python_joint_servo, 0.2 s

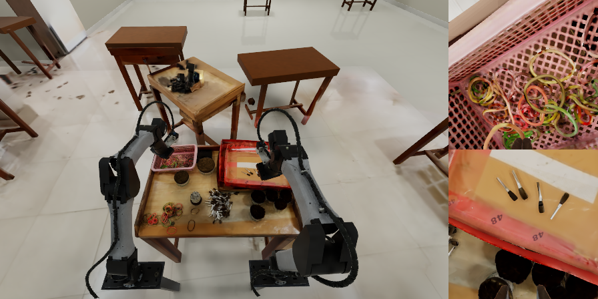R joints 3 83 77 -63 -6 -14, 321 -237 186, 34 12 -93, 31 -95 -1, 22. L joints -5 134 119 -61 1 27, 509 225 68, 23 -4 -97, -51 -86 -9, 3. Camera -81 -69 816, 65 -1 -76, -1 -100 0
right.servo_j([0.044, 1.449, 1.337, -1.106, -0.102, -0.248])
right.gripper.move(0.022)
left.servo_j([-0.082, 2.334, 2.070, -1.073, 0.013, 0.465])
left.gripper.move(0.003)

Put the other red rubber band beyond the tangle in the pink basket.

left.servo_j([-0.083, 2.358, 2.009, -0.982, -0.004, 0.419])
left.gripper.move(0.000)
